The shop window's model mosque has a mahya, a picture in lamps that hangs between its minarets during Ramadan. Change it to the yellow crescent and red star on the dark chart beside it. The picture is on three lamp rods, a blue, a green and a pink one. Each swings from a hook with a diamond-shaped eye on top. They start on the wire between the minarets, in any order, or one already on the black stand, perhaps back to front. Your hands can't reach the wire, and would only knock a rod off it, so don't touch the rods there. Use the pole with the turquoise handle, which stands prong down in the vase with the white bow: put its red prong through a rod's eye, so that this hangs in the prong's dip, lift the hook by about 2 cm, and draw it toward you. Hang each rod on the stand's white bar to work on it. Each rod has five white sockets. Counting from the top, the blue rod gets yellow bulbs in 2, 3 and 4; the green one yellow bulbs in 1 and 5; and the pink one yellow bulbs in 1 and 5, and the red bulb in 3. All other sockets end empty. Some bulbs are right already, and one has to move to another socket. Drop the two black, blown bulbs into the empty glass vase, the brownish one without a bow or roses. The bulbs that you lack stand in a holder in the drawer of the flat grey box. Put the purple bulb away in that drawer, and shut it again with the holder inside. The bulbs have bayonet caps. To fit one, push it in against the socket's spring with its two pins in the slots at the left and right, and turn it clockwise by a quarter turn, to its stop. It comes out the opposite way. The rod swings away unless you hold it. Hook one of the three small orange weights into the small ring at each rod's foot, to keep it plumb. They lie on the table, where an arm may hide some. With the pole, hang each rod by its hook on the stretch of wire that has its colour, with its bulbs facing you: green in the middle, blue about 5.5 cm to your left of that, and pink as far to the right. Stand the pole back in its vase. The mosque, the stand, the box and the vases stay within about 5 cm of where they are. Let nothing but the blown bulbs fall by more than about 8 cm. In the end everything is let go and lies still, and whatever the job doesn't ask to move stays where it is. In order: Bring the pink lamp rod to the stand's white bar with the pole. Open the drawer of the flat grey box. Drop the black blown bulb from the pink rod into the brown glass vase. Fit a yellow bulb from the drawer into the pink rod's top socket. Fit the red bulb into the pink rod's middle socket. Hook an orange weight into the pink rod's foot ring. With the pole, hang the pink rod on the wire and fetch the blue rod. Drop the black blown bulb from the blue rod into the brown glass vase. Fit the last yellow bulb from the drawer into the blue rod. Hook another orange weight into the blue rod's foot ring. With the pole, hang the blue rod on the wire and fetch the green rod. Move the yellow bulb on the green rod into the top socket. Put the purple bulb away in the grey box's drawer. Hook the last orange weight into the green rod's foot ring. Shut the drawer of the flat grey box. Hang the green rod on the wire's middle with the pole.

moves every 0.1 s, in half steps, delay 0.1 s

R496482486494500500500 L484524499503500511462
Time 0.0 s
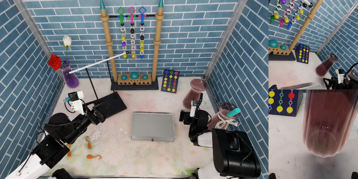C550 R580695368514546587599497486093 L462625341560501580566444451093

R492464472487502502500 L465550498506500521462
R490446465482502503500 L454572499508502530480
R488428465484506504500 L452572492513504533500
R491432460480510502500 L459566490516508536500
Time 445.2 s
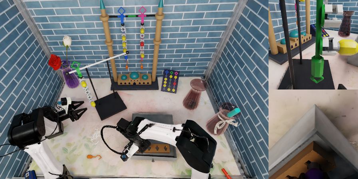C550 R503702318508600504432502573021 L420676372586500551551498414054

hold
hold
hold
R502502499499500498518 L501500484495484503500
R502502501499500498518 L500500465490468505500
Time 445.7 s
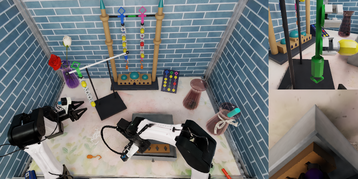C550 R503703318508600504432502573023 L420676371586501551551497414054

R502500501499500498513 L499500449486456510500
L491502455488448513500
R500496500 L486516458483444514500
R499496502 L481526459479444513500
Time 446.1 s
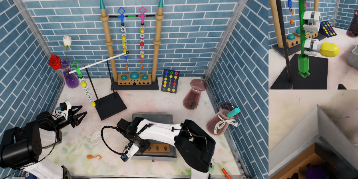C550 R503703318509599504432504573038 L422673361574507567567495426054

R508468494497502497500 L481526459479444514500
R518442489494502492500 L481524459479444514500
R518442489494502492500 L485526473482458511500
R509436492499506498500 L494544465475472513500
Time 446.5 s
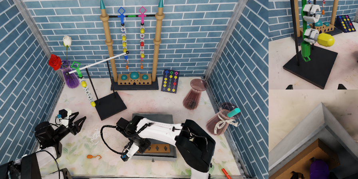C550 R504700317512599502432507573038 L421672352554515583584497446054

R501430496503508505500 L501562454468482515500
R495432503506510508500 L511566451466490515500
R488430505510518516500 L518550449477506522491
R487434502511528518500 L517542451479518527491
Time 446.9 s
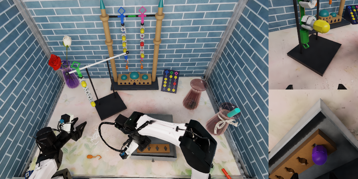C550 R504693318513599501435507576038 L421676345544525586589500454053

R494446494513538521500 L515540450480526532485
R495454488512546522500 L515524452484534533489
R500464479512550522500 L511512455486538533494
R504476474512552522500 L514512454486542533500
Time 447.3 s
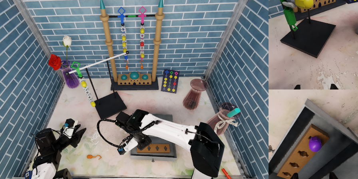C550 R504686317507600505449499586038 L422681338546541579584507446036

R501482475512554522500 L518516453484544533500
R498480479513554525500 L519518451482546532500
R497478482515556527500 L517518451481546530500
R499480483515556527500 L513516452482544532500
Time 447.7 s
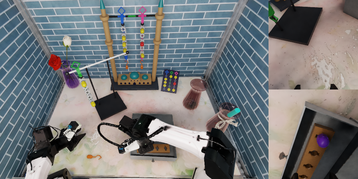C550 R506685312502600509472492596038 L423683332551556565571515431036

R498480485515558526500 L510520453482542532500
R498480487515558526500 L508522454479540533500
R497480489517558526500 L506522454477540533500
R500480487517558526500 L505522456477540533500
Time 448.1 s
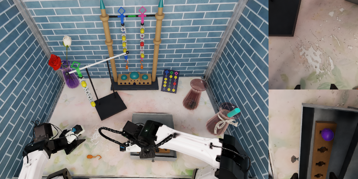C550 R508683308498599514498486599038 L424686326552569550554518418036

R500480487517558526500 L505522456477538533500
R499480489517558526500 L506522454477538533500
R501482490517560528500 L503520455477538533500
R500482492518560529500 L501520456477536533500
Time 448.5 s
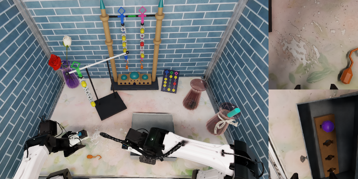C550 R510682304496598521524481595038 L425689320547582533535517408036

R500480492518560529500 L501520456475536534500
R500478492518560529500 L501520456475534534500
R502480492518560529500 L500518458475534534500
R505482491518560529500 L498518458477532535500
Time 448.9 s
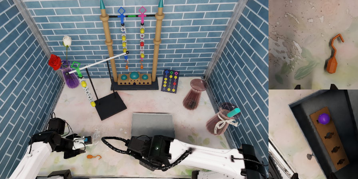C550 R511681300494596528549478585038 L427692314538591516514512402036

R509482492519560527500 L506516460479534529500
R509480490517562526500 L512514462480536525500
R511480491517562526500 L508508475485524516500
R511480491518562529500 L502502486489512509500
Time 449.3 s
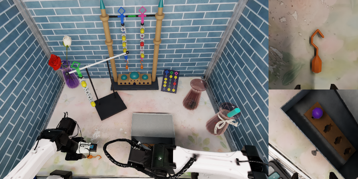C550 R512679297495593536570477568038 L429696309526596502493504400036

R513480491518562529500 L497498495492502506500
R513480491518562529500 L497496495493502504500
R515480492519560527500 L499494496493500502500
R512480493519560527500 L499494496
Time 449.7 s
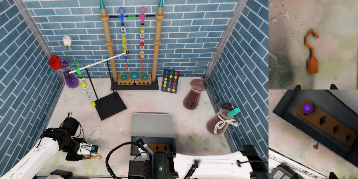C550 R514678293498590543587481546038 L429696308524597500490502401036

R511480493519560527500 L501496496
R509480492519560527500 L499500496
R503478490518558529500
R499476489518556529500
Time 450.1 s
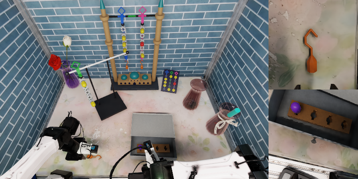C550 R516677289502588548597486521038 L429696308523597498490500400036

R488482490516550530500
R481490488514542529500
R478510491510532528500
R475526494509522524500
